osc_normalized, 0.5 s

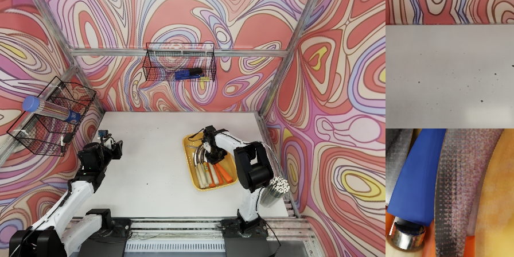R 317 -202 51, 4 -9 -100, 53 -84 10, 17. L 336 305 200, 93 -2 -36, -1 -100 0, 50. Camera -139 -72 883, 64 0 -77, 0 -100 0

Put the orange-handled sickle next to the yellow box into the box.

[0.004, 0.001, 0.002, -0.001, 0.007, 0.003, 0.36, 0.000, 0.000, 0.000, 0.000, 0.000, 0.000, -0.09]
